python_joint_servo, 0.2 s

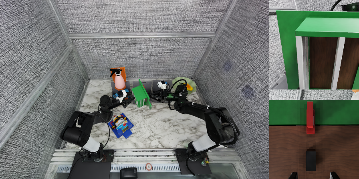R joints 16 89 43 47 -68 78, 311 -53 260, 12 99 -1, 26 -4 -96, 37. L joints -16 87 31 70 51 4, 312 74 260, 36 -92 14, -89 -38 -24, 33. Camera -156 56 856, 66 1 -75, -1 -100 -2
right.servo_j([0.273, 1.545, 0.759, 0.824, -1.187, 1.361])
right.gripper.move(0.037)
left.servo_j([-0.287, 1.519, 0.534, 1.217, 0.885, 0.067])
left.gripper.move(0.033)

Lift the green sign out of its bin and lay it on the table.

right.servo_j([0.306, 1.557, 0.792, 0.812, -1.128, 1.356])
right.gripper.move(0.036)
left.gripper.move(0.000)
